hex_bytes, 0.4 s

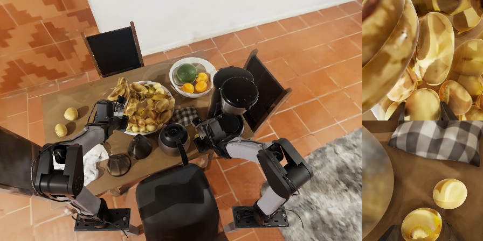R 85 911 436, -35 79 49, 82 0 57, 55. L -269 865 522, 14 73 66, 95 9 -30, 38. Camera 934, 0 86 51, 100 0 0

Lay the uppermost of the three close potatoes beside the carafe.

9517CD5E98A894B7B16448D889162975C7637C2FFF
